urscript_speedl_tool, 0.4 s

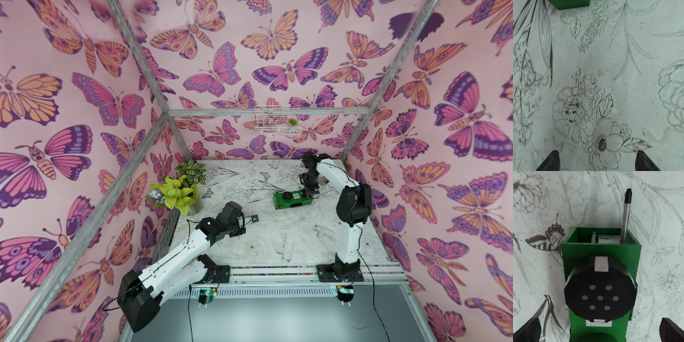R 279 768 508, -1 100 1, 19 1 -98, 91. L -71 748 312, 35 82 46, 24 39 -89, 56. Camera 889, 0 76 65, 100 0 0

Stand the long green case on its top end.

speedl(in_tool([0.001, 0.001, 0.031, 0.00, 0.01, 0.03]), a=5) # right
rq_move(0) # right
speedl(in_tool([0.000, 0.000, 0.000, 0.00, 0.00, 0.00]), a=5) # left
rq_move(100) # left
